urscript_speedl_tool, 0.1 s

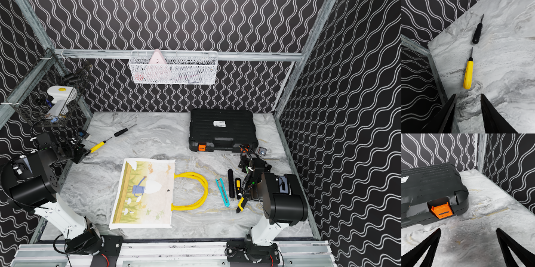R 287 831 510, 29 41 87, 94 6 -34, 92. L -537 813 550, 17 69 70, 81 30 -50, 38. Camera 893, 2 78 63, 100 -3 0

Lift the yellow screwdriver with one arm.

speedl(in_tool([0.000, 0.000, 0.000, 0.00, 0.00, 0.00]), a=5) # right
rq_move(0) # right
speedl(in_tool([-0.010, -0.006, 0.002, -0.04, -0.04, 0.05]), a=5) # left
rq_move(152) # left
